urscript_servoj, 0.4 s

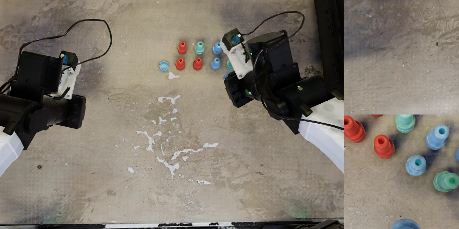R joints 22 95 66 -31 -4 -6, 376 -141 106, 43 24 -87, 48 -88 0, 16. L joints -14 87 61 -47 0 0, 319 230 99, 29 -7 -95, -24 -97 0, 37. Camera 155 11 752, 21 -1 -98, -2 -100 1
servoj([0.3759, 1.6560, 1.1597, -0.5342, -0.0665, -0.0993]) # right
rq_move(211) # right
servoj([-0.2417, 1.5231, 1.0730, -0.8144, -0.0047, -0.0014]) # left
rq_move(155) # left

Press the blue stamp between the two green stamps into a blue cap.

servoj([0.4806, 1.8303, 1.3851, -0.6441, -0.0278, -0.0407]) # right
rq_move(251) # right
rq_move(153) # left
